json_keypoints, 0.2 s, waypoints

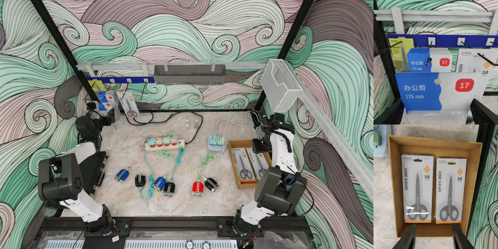R 312 -428 172, 22 -4 -98, 11 -99 6, 46. L 514 391 261, 100 -1 -3, -1 -100 1, 84. Camera -108 -69 883, 64 1 -77, 0 -100 -1
{"right": {"points": [285.5, -422.7, 289.5, 308.1, -394.8, 170.3, 315.0, -460.3, 174.5]}, "left": {"points": [394.2, 391.3, 265.3, 513.8, 338.5, 261.7, 514.5, 442.5, 260.6]}}

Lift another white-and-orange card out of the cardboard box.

{"right": {"points": [284.9, -430.7, 283.6, 298.4, -396.3, 164.8, 302.8, -462.3, 164.6]}, "left": {"points": [394.3, 391.3, 265.0, 513.9, 341.1, 261.2, 514.6, 439.6, 260.3]}}
